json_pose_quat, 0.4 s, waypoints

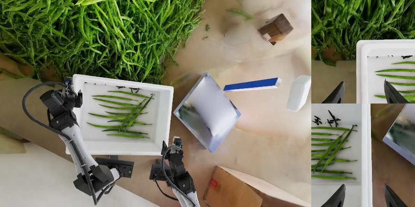R 222 -87 294, 57 5 -82, 10 -99 1, 57. L 396 462 284, 56 5 -83, 11 -99 1, 58. Camera 406 290 1189, 2 -27 -96, 21 -94 27
{"right": {"position": [0.222, -0.087, 0.294], "rotation": [0.011, -0.953, -0.051, -0.298], "gripper": 0.057}, "left": {"position": [0.396, 0.462, 0.284], "rotation": [0.011, -0.954, -0.054, -0.294], "gripper": 0.058}}

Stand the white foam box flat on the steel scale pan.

{"right": {"position": [0.216, -0.090, 0.285], "rotation": [0.016, -0.955, -0.059, -0.290], "gripper": 0.058}, "left": {"position": [0.396, 0.462, 0.282], "rotation": [0.010, -0.955, -0.054, -0.293]}}
